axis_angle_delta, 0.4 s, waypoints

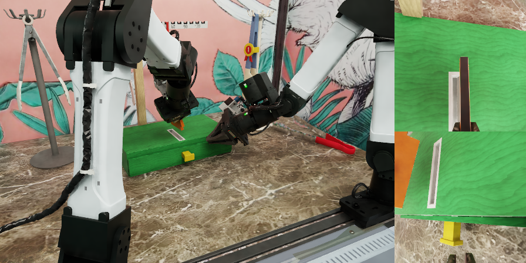R 340 -45 80, 55 64 -54, 8 -68 -73, 7. L 414 35 129, 65 -16 -74, 6 -96 27, 8. Camera -320 291 410, 84 -37 -38, -40 -91 0

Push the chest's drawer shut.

right position: -0.3 -0.3 1.0; rotation: 0.94 0.16 0.32 15.8; gripper: 0.7
left position: 0.1 -0.1 -1.4; rotation: 0.76 0.24 0.60 1.7; gripper: 0.0
